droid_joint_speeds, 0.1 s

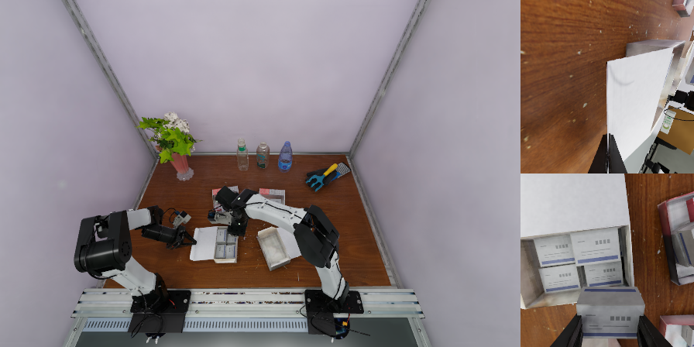R joints 56 115 93 -55 -5 -29, 243 54 98, 6 23 -97, 99 -11 4, 48. L joints 14 96 41 -52 48 21, 206 231 48, -1 -77 -64, 1 -64 77, 1. Camera -120 -47 889, 64 0 -77, 0 -100 0

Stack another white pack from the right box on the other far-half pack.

[0.04, 0.06, 0.01, 0.04, -0.01, -0.12, 0.69, 0.00, 0.00, 0.00, 0.00, 0.00, 0.00, 1.00]
